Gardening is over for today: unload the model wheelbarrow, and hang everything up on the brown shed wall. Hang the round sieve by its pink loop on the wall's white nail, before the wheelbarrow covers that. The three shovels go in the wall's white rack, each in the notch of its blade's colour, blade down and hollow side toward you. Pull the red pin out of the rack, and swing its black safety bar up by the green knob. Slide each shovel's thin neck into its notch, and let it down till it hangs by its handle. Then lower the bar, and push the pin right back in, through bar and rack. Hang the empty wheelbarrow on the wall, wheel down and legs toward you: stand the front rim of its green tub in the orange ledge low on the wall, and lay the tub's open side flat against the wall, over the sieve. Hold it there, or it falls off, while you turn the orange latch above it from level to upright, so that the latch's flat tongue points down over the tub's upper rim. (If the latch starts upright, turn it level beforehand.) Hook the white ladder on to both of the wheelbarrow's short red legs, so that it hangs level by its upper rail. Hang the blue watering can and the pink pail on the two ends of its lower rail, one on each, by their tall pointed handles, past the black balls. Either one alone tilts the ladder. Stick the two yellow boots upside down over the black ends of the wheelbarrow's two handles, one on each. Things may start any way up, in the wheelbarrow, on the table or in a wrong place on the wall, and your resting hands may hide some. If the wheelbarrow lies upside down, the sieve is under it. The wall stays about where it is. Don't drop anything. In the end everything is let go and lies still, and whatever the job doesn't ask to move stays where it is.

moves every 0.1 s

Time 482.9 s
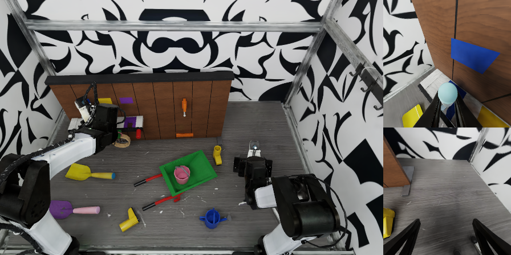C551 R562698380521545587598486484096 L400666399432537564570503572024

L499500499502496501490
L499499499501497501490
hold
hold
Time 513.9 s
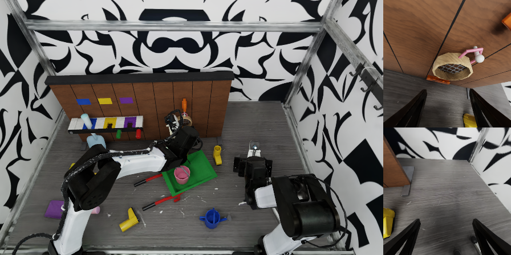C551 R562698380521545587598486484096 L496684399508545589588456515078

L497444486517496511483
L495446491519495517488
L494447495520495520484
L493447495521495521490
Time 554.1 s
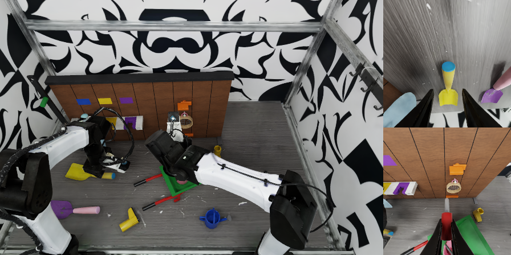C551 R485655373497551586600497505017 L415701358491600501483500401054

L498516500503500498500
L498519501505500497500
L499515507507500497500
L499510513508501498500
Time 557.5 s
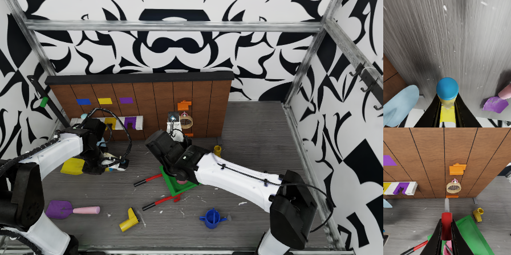C551 R485655373497551586600497505017 L415700359495599516493515401023

L501477501519479498490
L501476505521477497490
L501475508523477497490
L502473511524477495490
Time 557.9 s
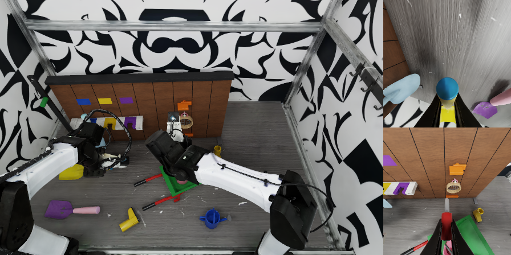C551 R485655373497551586600497505017 L417696358494595529512530405023

L501473512524477494490
L500473513524477493490
L501472513524477492490
L501472513525478490490
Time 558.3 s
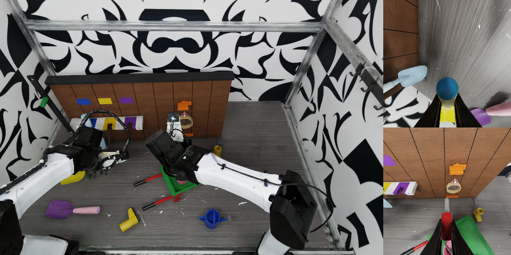C551 R485655373497551586600497505017 L418692360493590544531544415023

L501472513525478489490
L501471513525478487490
L502469514526479486490
L502468514526479485490
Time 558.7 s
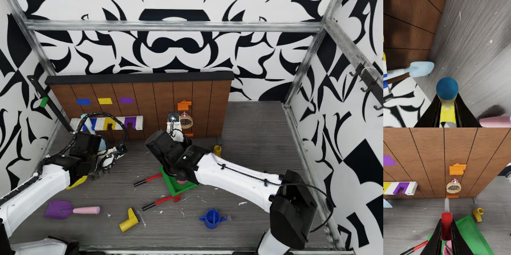C551 R485655373497551586600497505017 L419688361493582557549552431023

L502468514526480485490
L502467515526480484490
L501467515526480483490
L501466514526481481490
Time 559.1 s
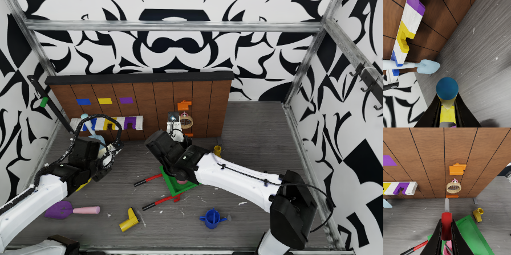C551 R485655373497551586600497505017 L421684363493573569566555448023

L501464514527481480490
L501463513527482479490
L502462513527483479490
L502461513527483478490
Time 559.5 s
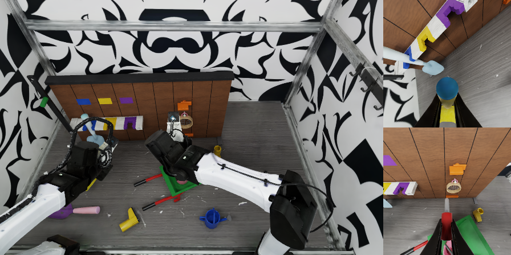C551 R485655373497551586600497505017 L422680365494562578580550467023

L502460513527484477490
L501460512527484476490
L500459511527485475490
L501458511526485474490
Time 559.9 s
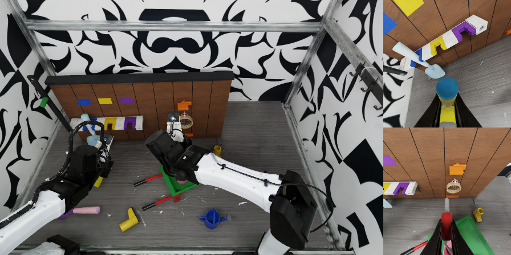C551 R485655373497551586600497505017 L423676367494550586591538484023

L501457510527486473490
L501457510527487473490
L500458508527488472490
L499458518525489474490
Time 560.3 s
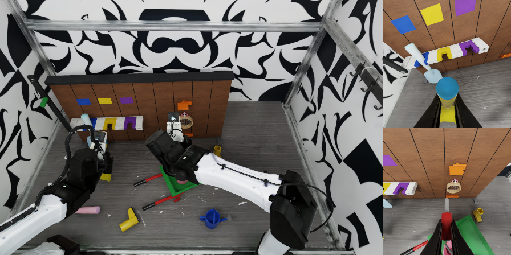C551 R485655373497551586600497505017 L424672370495538592598520497023

L498458525523490477490
L498463524520492482490
L497464523517494487490
L497459522517496489490
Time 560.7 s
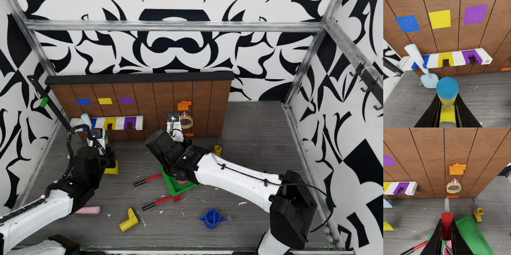C551 R485655373497551586600497505017 L424672375493533594600509504023

L498459523515497491490
L500461521514498492490
L501464518513499493490
L501466515513499494490
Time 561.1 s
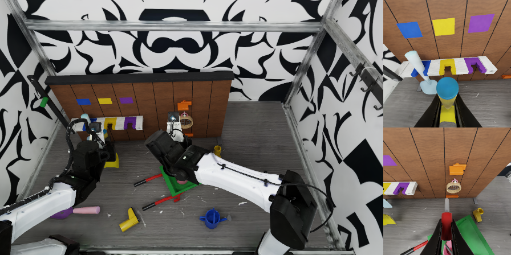C551 R485655373497551586600497505017 L424670380493531595600507506023

L501468514512498494490
L501467515512498495490
L500467514512499495490
L500466511512499495490
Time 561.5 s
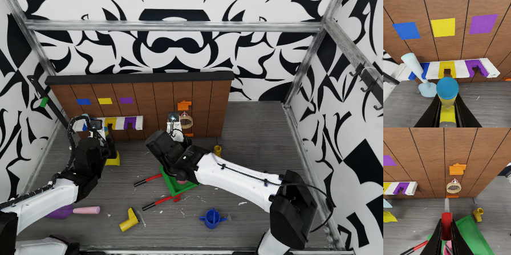C551 R485655373497551586600497505017 L424670383492531595600506506023

L500467508512499495490
L501467507512499495490
L501468507512499495490
L501468506512498495490
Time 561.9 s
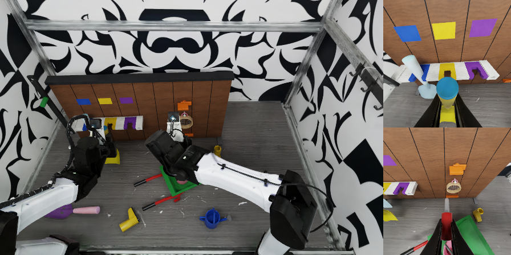C551 R485655373497551586600497505017 L424668383493529595600505506023

L500471505510498496490
L500479503508499497490
L499487501505499498490
L499493499503499499490
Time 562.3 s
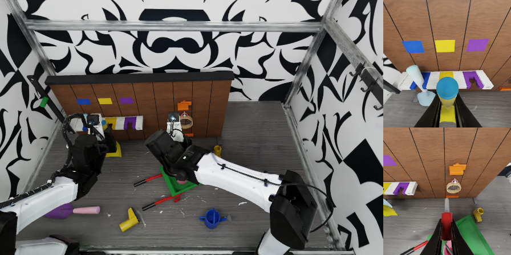C551 R485655373497551586600497505017 L424662385494522597600501506023

L499497498
L499499498
L498502499
L498503499
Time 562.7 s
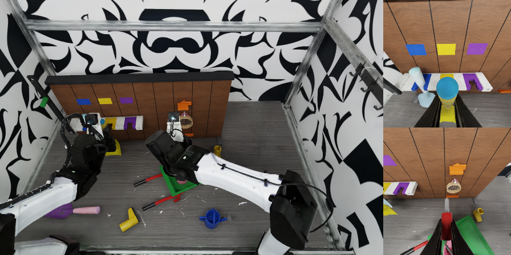C551 R485655373497551586600497505017 L424661385493520598600501507023

L499504499
L500504499
L500504499
L500503499
L500504499
L500504499
L500503499
L500503499
L500503499
L499503499
L500503499
L500503499
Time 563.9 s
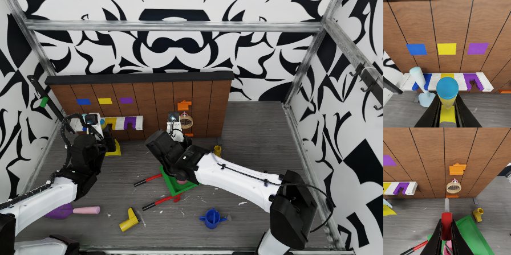C551 R485655373497551586600497505017 L424661385492521598600501508023

L500503500
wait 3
L500501503
L500501506
L500501509
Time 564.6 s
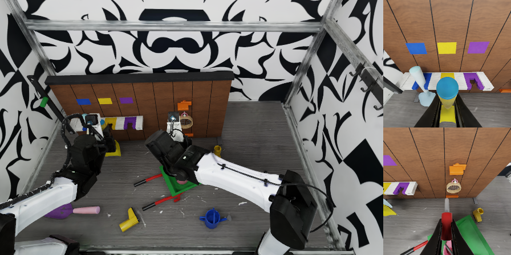C551 R485655373497551586600497505017 L424662385492521597600501508023

L501500509
L500497511
L501493513503501499490
L501491516504501499490
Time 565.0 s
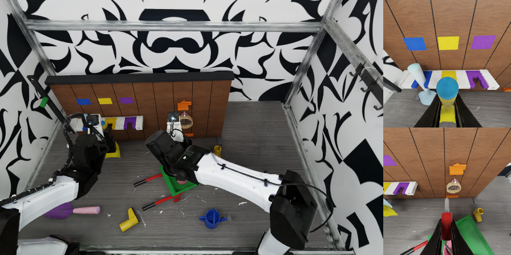C551 R485655373497551586600497505017 L423665386491524597600502509023

L502489515504501499490
L503486515505501499490
L503483515505502498490
L503484517505502499490
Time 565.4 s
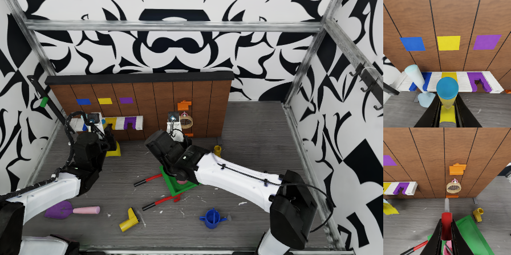C551 R485655373497551586600497505017 L422665388490524597600502509023

L502486517504502499490
L503487516504502499490
L504487516504502499490
L503487517504502499490
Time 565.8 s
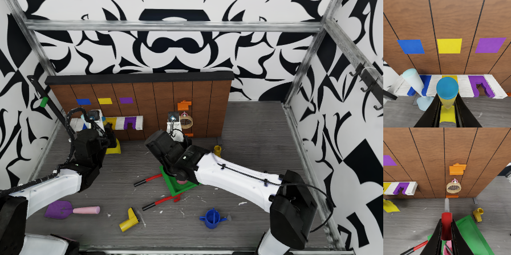C551 R485655373497551586600497505017 L422664391490524597600502509023

L503487517504502499490
L503487517504502499490
L503487516505502499490
L503487517505502499490
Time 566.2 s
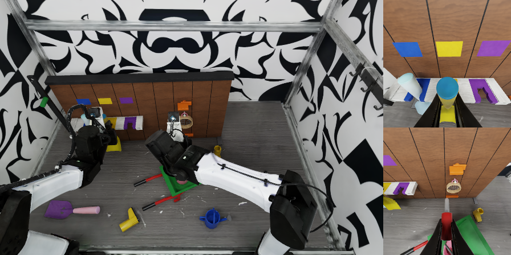C551 R485655373497551586600497505017 L422664394491524597600502509023

L503487516504502499490
L502489515504502500490
L501492512504501500490
L501496511504501500490
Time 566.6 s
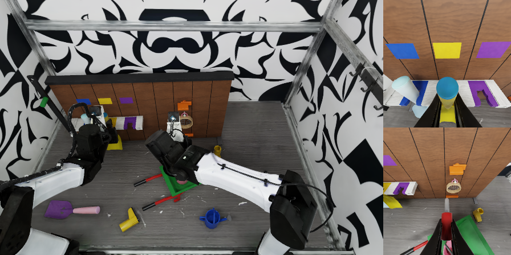C551 R485655373497551586600497505017 L423664396492524597600501508023

L500498511504501500490
L500499510504501500490
L501502509503501500490
L501504508
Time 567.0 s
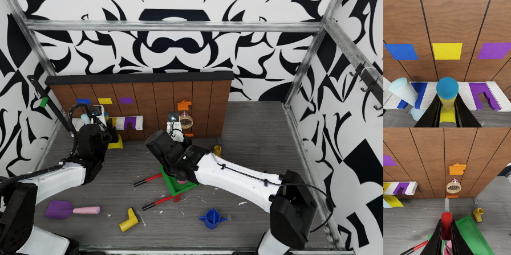C551 R485655373497551586600497505017 L423664397491522597600501509023

L501507507
L501509506
L501509505
L501509505
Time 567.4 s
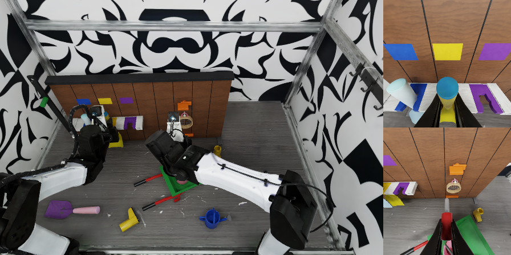C551 R485655373497551586600497505017 L423665398491520598600500509023

L501508504
L501508504
L501508504
L501508504
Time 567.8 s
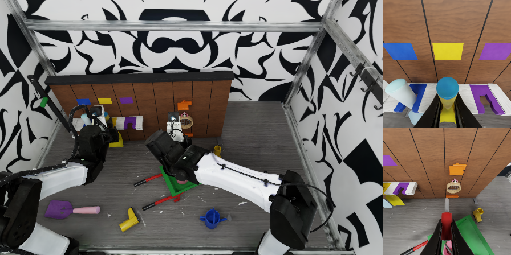C551 R485655373497551586600497505017 L423666398491520598600500509023

L501507503
L501502501
hold
L501498500
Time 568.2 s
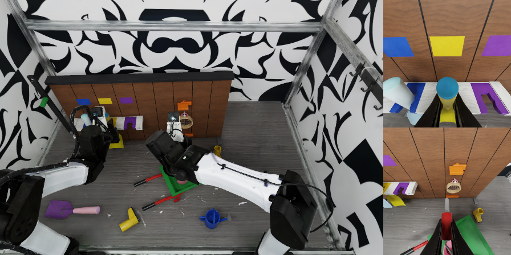C551 R485655373497551586600497505017 L423667399492521597600501508023

hold
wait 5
L501499500501500500518
L501499500501500500518
L501499500501500500513
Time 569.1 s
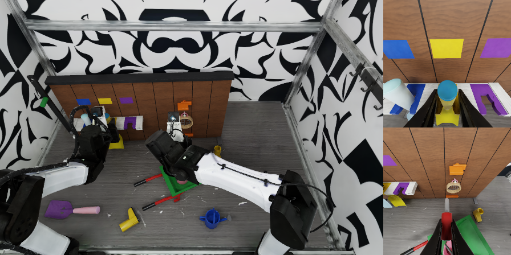C551 R485655373497551586600497505017 L423666399492519598600501508039

hold
L499503499
L499504499
L499504499
L500503500
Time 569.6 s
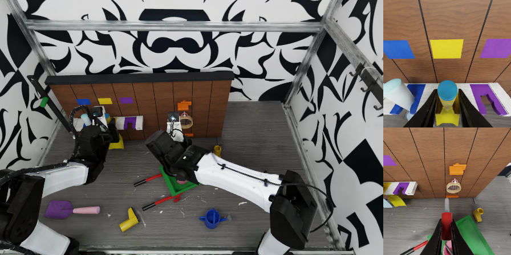C551 R485655373497551586600497505017 L423666399492519598600501508040

L501499485
L502497471
L500494468
L501487469500499500500
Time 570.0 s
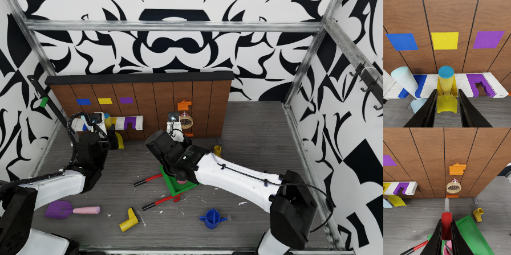C551 R485655373497551586600497505017 L424666391494520598600501506040

L499488472499498501500
L497498476492499508500
L495506482487501514500
L492511488483502519500
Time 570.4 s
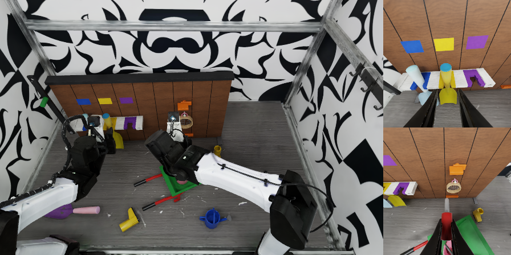C551 R485655373497551586600497505017 L424665384494524597600508504040

L492512491481504522500
L494507491481506522500
L493505489482507522500
L493506486481509522505
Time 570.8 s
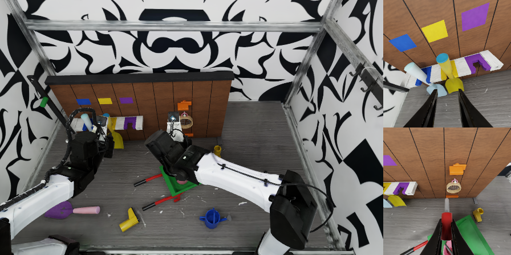C551 R485655373497551586600497505017 L422668382493539592596529495041

L493508484481510521505
L493509483480511521500
L493509482480511520500
L494509479480512519500
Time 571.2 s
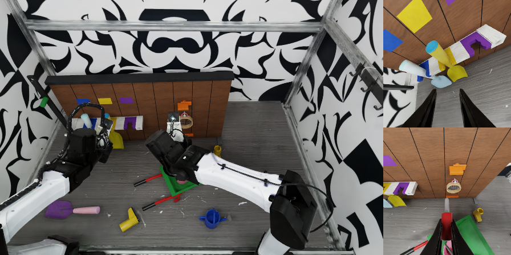C551 R485655373497551586600497505017 L420673377493554584587545479044

L493509477480513519500
L493509475481513518500
L492508474481514517500
L492508472480515516500
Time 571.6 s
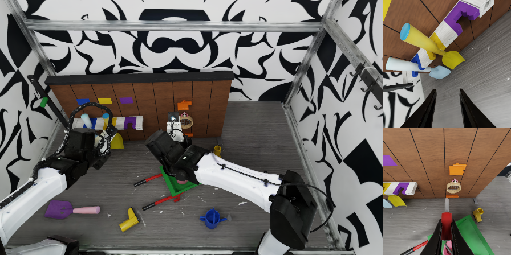C551 R485655373497551586600497505017 L418677371492568573574553459044

L492507470480515515500
L493508468480516514505
L494509466480517514505
L493509464479517513500
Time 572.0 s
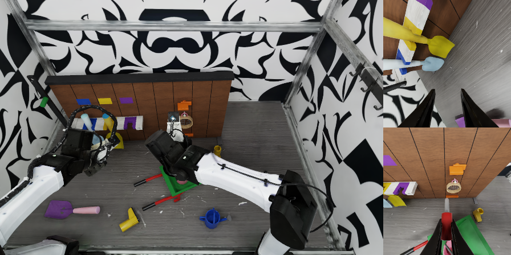C551 R485655373497551586600497505017 L416682362492579560558553438049

L493508464479518512500
L493508462479518510500
L494509461479518510500
L495509458478519509500
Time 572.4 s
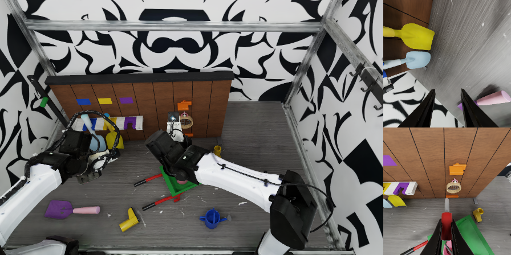C551 R485655373497551586600497505017 L413686353491589545540545420049

L495508458478519508500
L494507457478519506500
L495508455478520505500
L496508453477520504505
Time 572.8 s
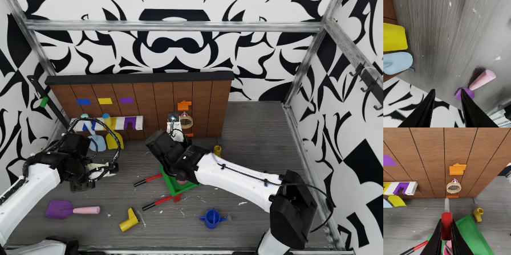C551 R485655373497551586600497505017 L411689343491595531524532408049

L497509451477520503505
L497510449476520502500
L497511449477519501500
L498510454479515500500
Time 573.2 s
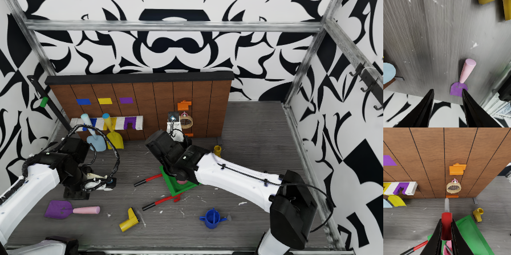C551 R485655373497551586600497505017 L410692332492599514503514401053

L498513463484510499500
L499514473488506499500
L499516478491503499500
L500513484493502499500
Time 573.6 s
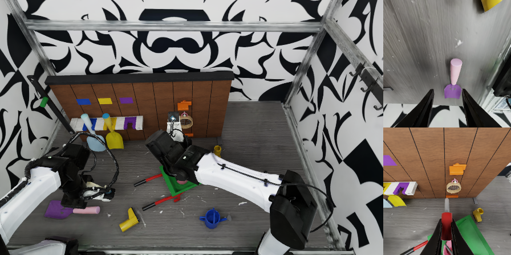C551 R485655373497551586600497505017 L409696326492599506495506400053

L500510488495501498500
L500509489495500498500
L500509488495500498500
L501510488494500499500
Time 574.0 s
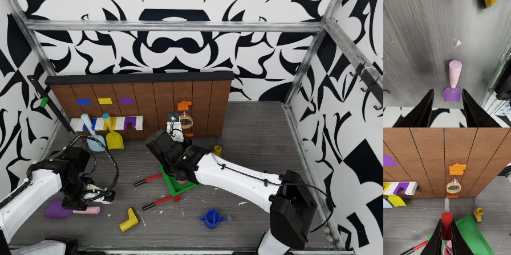C551 R485655373497551586600497505017 L408699326492600506494505400053

L501509488494500499500
L501506489495500499500
L501503489495500499500
L501501489495500499500
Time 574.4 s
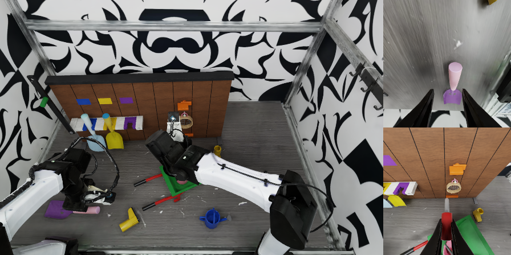C551 R485655373497551586600497505017 L408701326492600506494505400053

L501501488495500499500
L501501488495499499500
L501501487494499499500
L501500488495499499500
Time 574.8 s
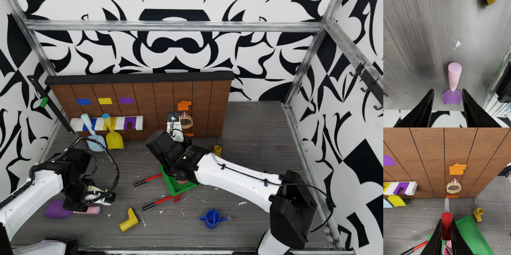C551 R485655373497551586600497505017 L409701325492600505494504400053

L501500489495499499500
L500500492497499499500
L500500495
L500500498
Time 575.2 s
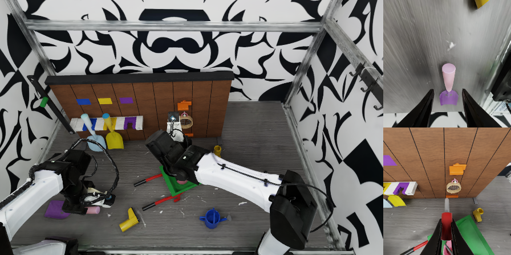C551 R485655373497551586600497505017 L409701323493600501494501400053

hold
hold
hold
L498508501500500499500
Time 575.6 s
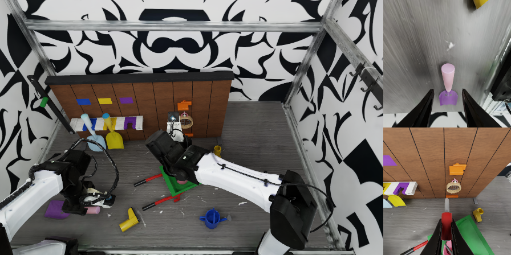C551 R485655373497551586600497505017 L409701323493600501494500400053

L498515500500499498500
L498519501500500497500
L499517505501501497500
L500514509502502497500
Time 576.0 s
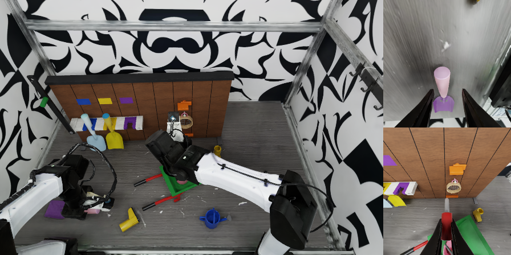C551 R485655373497551586600497505017 L408706320496600498497498400053

L501512510503502498500
L502511509503503499500
L501511508502503499500
L501510507502503500500
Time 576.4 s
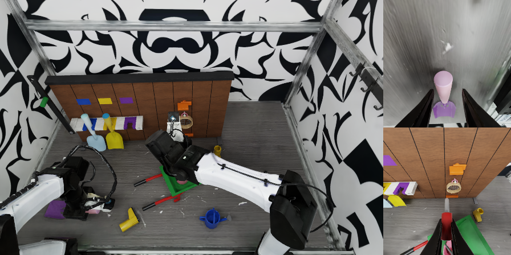C551 R485655373497551586600497505017 L408709321497600498497498400053

L501510507502502500500
L501507507502502500500
L501505507
L501503507
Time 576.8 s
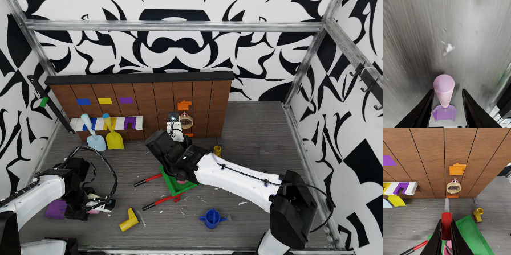C551 R485655373497551586600497505017 L408711321497600499497499400053

L501502506
L501502505
L501502504501502500460
L500502504501502500460
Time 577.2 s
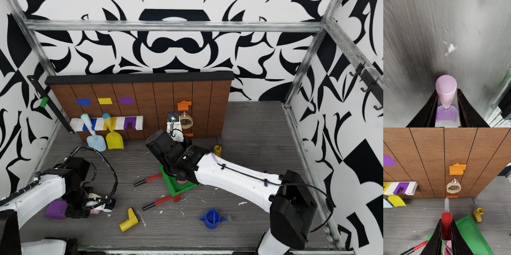C551 R485655373497551586600497505017 L408711322497600499497499400029

L500501503501502500477
L500501502501501500490
L500501502501501500490
L500501502501501500490
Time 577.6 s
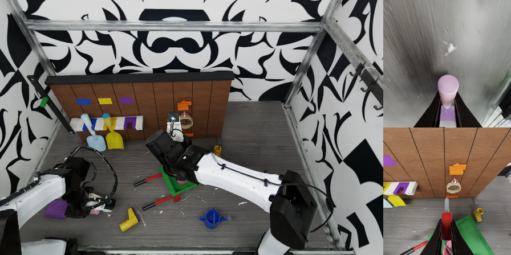C551 R485655373497551586600497505017 L408712322497600499496499400023

L500500502
L500500502
L500500502
L500500502
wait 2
L500483501
L500465500
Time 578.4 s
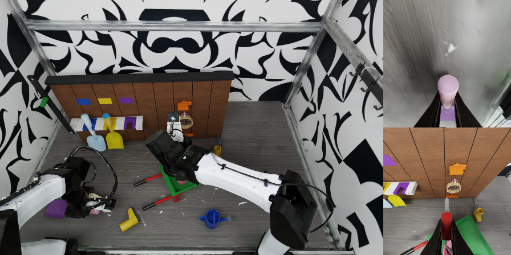C551 R485655373497551586600497505017 L408711323497600500495500400023

L511456512504495496490
L521454519507490493490
L529466520507485489490
L532475519506482487490
